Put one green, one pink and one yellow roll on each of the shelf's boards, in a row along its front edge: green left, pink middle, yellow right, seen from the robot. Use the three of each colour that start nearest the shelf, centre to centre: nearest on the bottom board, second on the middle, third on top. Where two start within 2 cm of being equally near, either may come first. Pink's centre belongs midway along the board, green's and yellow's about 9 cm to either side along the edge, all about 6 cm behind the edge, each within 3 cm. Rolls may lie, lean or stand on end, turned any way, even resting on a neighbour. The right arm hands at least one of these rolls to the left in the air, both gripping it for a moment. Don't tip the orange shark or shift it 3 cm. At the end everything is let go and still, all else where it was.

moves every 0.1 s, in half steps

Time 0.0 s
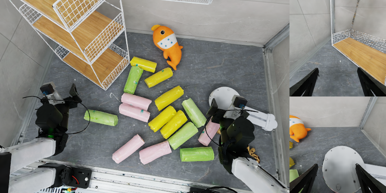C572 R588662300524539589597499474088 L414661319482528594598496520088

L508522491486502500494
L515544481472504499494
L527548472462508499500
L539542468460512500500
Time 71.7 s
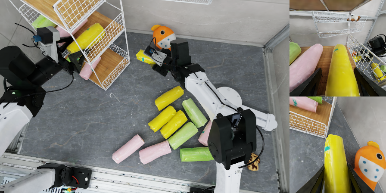C572 R513662353448562559550467580047 L449613339563514577577500437073

R495470478502492501500
R491466480503490502500
R492460483504490500500
R493456488506492502500
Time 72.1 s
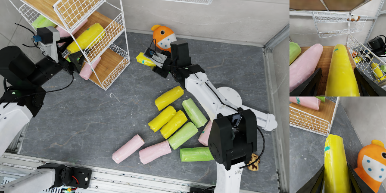C572 R513663351447564556548469582047 L449613339563514577577500437073

R494456494508496503500
R495468497506498502500
R496490500
R497508501
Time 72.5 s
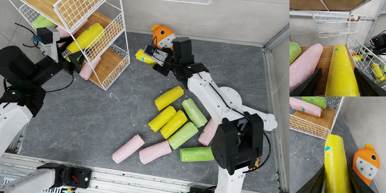C572 R513657350445561558548466581047 L449613339563514577577500437073

R497514501
R497514501
R497514501
R499514502
R499512502
R499512502
R499512502
R501512503
R501512503
R501512503
R502510501
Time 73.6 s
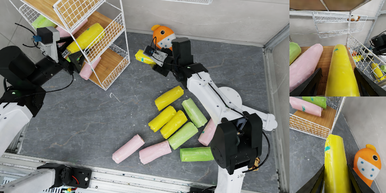C572 R512657350445561557547466581047 L449613339563514577577500437073

R502506501
hold
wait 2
R491496473498486503490 L493502481496504500500
R481494445493474503490 L488504464493508500500
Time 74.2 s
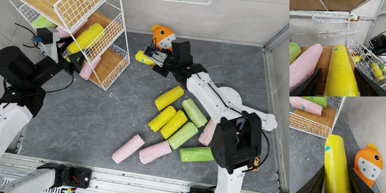C572 R512660349445562556546467583047 L449613337564514576577500436073

R474486404488460504490 L475498443493508500500
R469462375486450507490 L460494433493506500500
R463432340485440509490 L456498431493506503500
R460410319484434514490 L462506433493508503500
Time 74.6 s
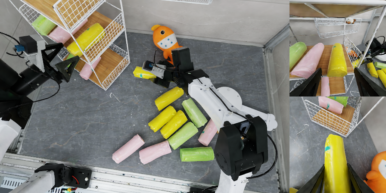C572 R509662332435567536528477593047 L443609328564513575576501435073

R461408306481434514490 L488532430490516505500
R464418298475436513490 L507554426486522507500
R471438302468444508490 L534576415484532511507
R473450309464450508490 L546586406481538514507
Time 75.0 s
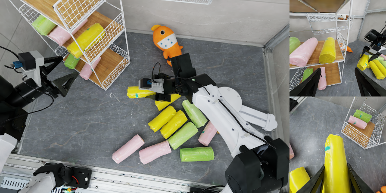C572 R503653307426567511501485599047 L444615316571518568569501428078

R480460332465458506490 L562596397482542517500
R485464354466466504490 L571602391484546518500
R488466393475476505490 L579606389485548519500
R491466418482484505490 L578606393487546520500
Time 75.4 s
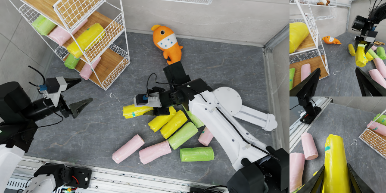C572 R499652292426567493487496599047 L453627302581527553554502416080

R496464443488490507490 L575598399490544520500
R501464458491494506490 L570594402490542520500
R503462466493494507490 L556580417491536518500
R502464468493496507490 L547572428491532518500
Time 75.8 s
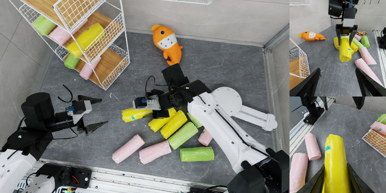C572 R499652289427568490484498599047 L466640286588536530531503405080

R502464468493496507490 L531556444491524513500
R503464469493496507490 L522546455491518511500
R501468472493496507490 L510532473490510508500
R501482479492498505490 L503524485491504506500
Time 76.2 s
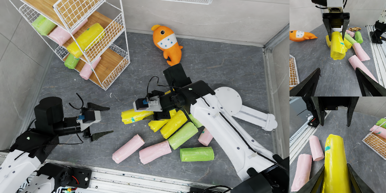C572 R499648286425565488483498598046 L471646279590540519519503402080

R500496488494498501490 L498518492492502505500
R503504495 L497518493492500505500
R503504499 L497518493492500505500
R501504503 L497518493492500505500
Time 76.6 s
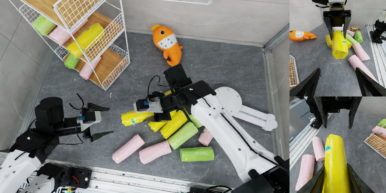C572 R499647284425565486482500598046 L471646279590540519519503402080

R500504504 L499514494492500505500
R500504504 L499512494493500503500
R500502504 L499506497
R500504504
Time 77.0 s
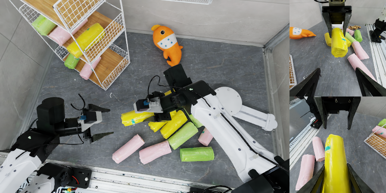C572 R499647284425565486482501598046 L471648278589542517519500402080

R500504504
R500504504
R500502504
R500502504 L506494516503488499500
R500502504 L511490531503474499500
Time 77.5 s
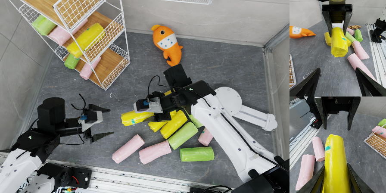C572 R499647284425565486482501598046 L471648278589543518520500402080

R500504504 L526482533505466496500
R500502504 L535472534508462491500
R501502503 L551468531510466488500
R501502503 L561468530510470488500
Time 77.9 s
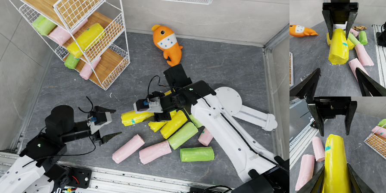C572 R499647284425565486482500598046 L479649278586544527529501404080

L565474528508478488500
L564480527505486492500
L554484523503490492500
L546478520504496493500
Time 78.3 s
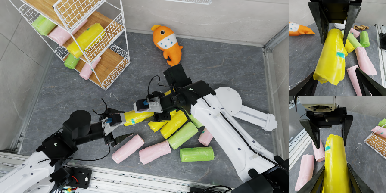C572 R499647284425565486482500598046 L487653277584547527531499405080

L535464520507498490495
L527460520509498489495
L521460516509498489490
L518460512509500489490
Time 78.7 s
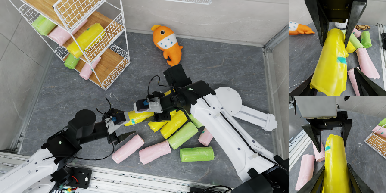C572 R499647284425565485481501598046 L489654278583548528533499406070

L517460511508502488490
L519458507509502487490
R500500504 L519458507509504487490
R498500506 L520458506507504485490
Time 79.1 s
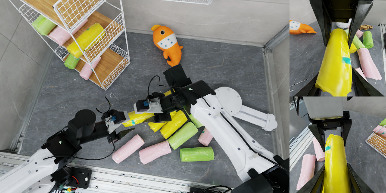C572 R499647284425565484481502598046 L489654279582549530535499406055

R497500508 L519460503507506485490
R497500508 L521460501509508487490
R498500511 L520462499508508488490
R498500511 L519466496508510488490
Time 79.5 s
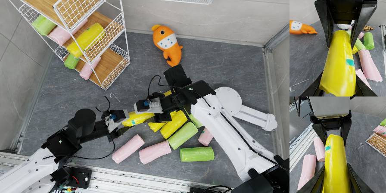C572 R499647283425564484481502598046 L489653280582548531536498407044

R498502511 L518468495508510488490
R498502511 L518468495508510488490
R498502511 L516468494507510490495
R498502511 L516468494507510490495
